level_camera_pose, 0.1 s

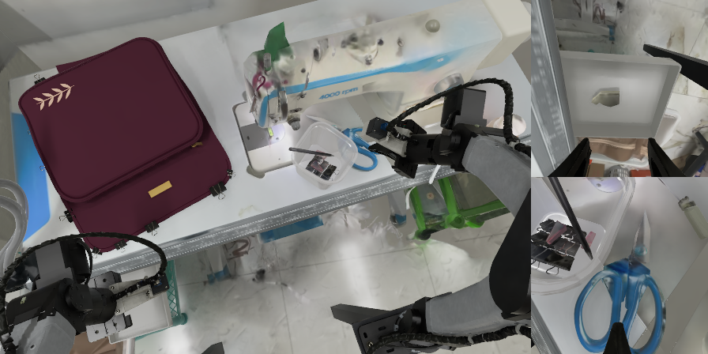R 222 707 290, -59 74 32, 32 -15 94, 0. L -288 726 -22, -1 100 -1, 36 -1 -93, 54. Camera 751, -1 95 31, 100 1 0
R555677323441574532532485594000 L428682245499600499536499407054

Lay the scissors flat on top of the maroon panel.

R556677322441574531532486594040 L428682244499600499536499407054
